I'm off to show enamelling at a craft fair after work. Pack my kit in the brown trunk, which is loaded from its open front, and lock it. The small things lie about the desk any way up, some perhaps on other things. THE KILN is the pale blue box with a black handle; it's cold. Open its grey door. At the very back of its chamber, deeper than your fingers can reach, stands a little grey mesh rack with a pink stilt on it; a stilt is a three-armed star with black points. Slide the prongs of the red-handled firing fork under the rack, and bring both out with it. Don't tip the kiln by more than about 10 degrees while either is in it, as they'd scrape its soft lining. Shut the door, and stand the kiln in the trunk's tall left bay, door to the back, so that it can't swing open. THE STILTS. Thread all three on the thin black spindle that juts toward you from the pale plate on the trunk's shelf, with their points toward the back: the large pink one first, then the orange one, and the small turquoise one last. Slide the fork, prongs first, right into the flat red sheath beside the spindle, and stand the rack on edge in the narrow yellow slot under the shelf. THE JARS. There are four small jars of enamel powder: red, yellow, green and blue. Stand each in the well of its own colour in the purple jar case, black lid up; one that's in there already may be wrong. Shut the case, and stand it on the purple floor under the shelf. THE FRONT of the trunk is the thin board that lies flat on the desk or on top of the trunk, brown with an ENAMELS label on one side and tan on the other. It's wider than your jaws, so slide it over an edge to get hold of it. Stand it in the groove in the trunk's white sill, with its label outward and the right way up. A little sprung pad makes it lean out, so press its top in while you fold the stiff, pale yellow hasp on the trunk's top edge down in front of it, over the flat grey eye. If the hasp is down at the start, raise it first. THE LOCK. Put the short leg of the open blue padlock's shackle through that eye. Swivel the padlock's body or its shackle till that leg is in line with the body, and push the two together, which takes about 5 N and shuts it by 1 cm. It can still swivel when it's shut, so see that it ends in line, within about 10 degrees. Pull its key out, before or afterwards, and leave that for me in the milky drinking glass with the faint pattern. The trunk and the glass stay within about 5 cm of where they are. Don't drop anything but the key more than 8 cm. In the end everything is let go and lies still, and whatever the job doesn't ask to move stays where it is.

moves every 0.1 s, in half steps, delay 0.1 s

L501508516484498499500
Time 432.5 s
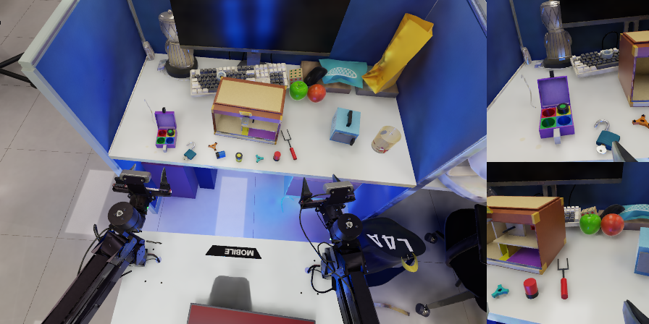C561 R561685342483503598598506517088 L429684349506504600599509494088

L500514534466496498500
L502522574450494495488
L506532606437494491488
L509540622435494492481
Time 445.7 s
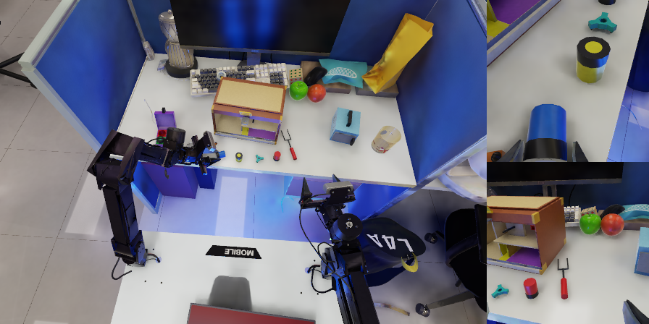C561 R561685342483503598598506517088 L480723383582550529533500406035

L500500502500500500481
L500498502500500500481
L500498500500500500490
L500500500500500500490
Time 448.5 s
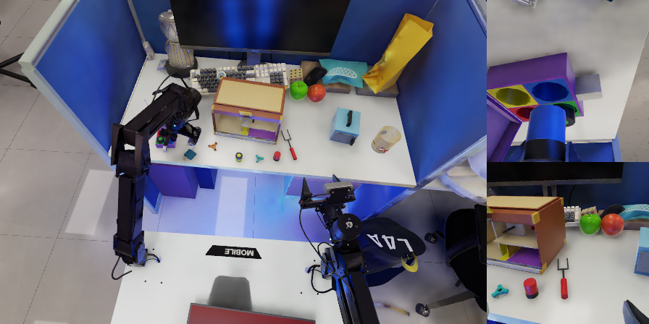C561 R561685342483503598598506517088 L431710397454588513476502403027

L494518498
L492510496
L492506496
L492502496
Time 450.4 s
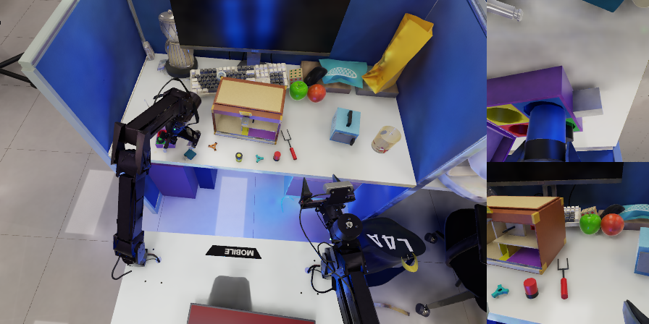C561 R561685342483503598598506517088 L430713397453587513476501403026

L506502504
L506506504
L506512504
L500500500500500500490
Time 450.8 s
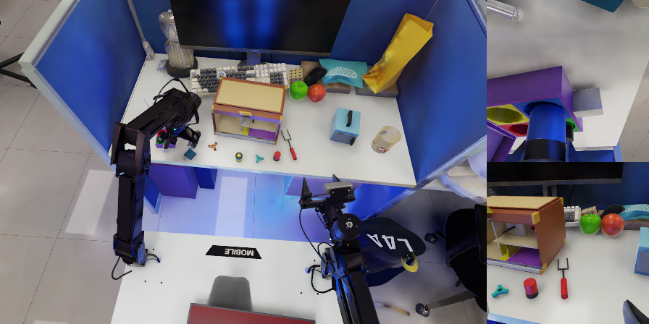C561 R561685342483503598598506517088 L430713397452587514475502403026

hold
hold
hold
hold
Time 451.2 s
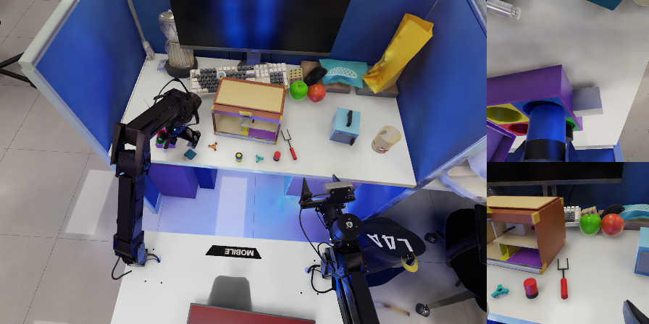C561 R561685342483503598598506517088 L430713397452587513476501403026

hold
L506478502502500496490
L508452504502498494490
L504472504
L502504498
L500520496
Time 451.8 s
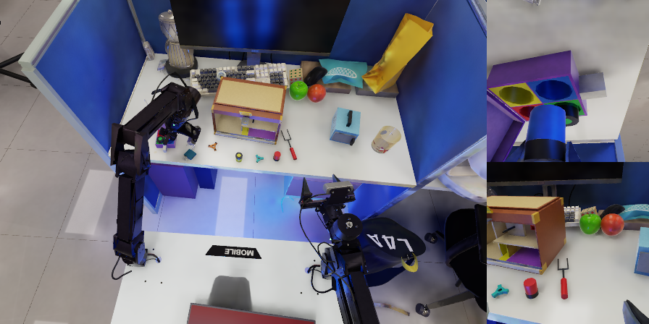C561 R561685342483503598598506517088 L431709397454588513476502403026

L502518502
L502510504
L500504502
hold
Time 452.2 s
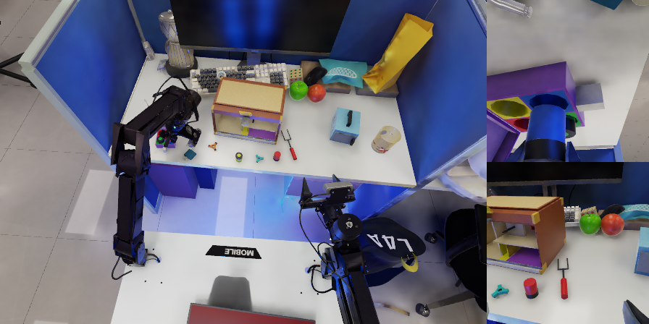C561 R561685342483503598598506517088 L431712397455588513476502403026

hold
L500502502504500500490
L500504502
L500502504
L500500504
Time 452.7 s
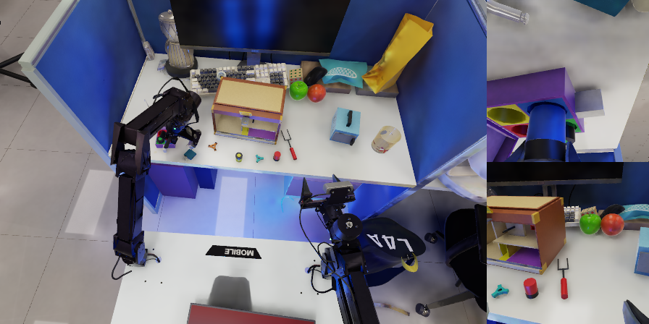C561 R561685342483503598598506517088 L431713397455588513476502403026

L500502502
L498506502
L498508502
L500512502
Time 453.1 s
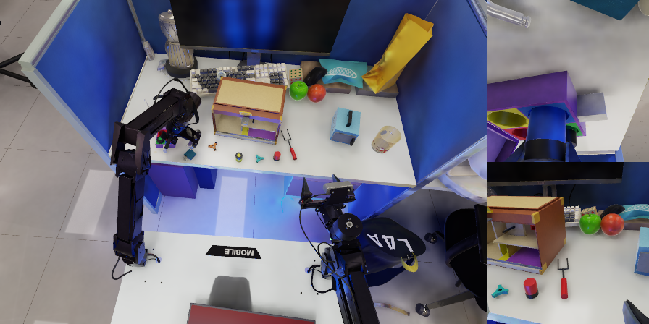C561 R561685342483503598598506517088 L431714397455588514476503403026

L502514502
L502516502
L500516502
L500516502
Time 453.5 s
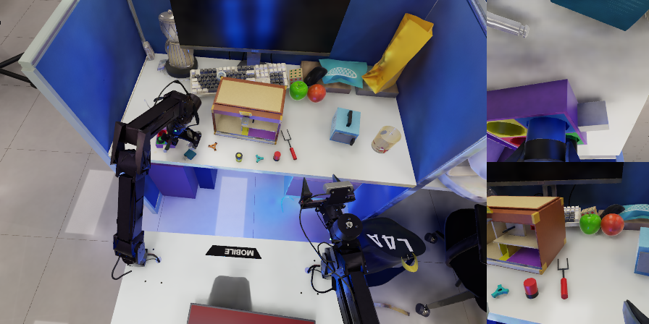C561 R561685342483503598598506517088 L431717397455588514476503403026

L500516502
L500510500502498498514
L500506500502498500505
L502504498
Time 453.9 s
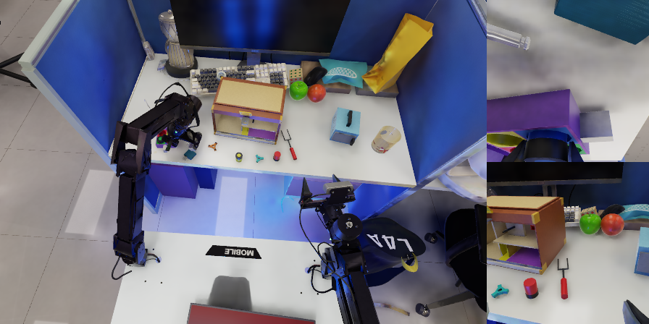C561 R561685342483503598598506517088 L431718398455588516476505403034

L500504494
L500504496
L500504496
L500504496
L500504496
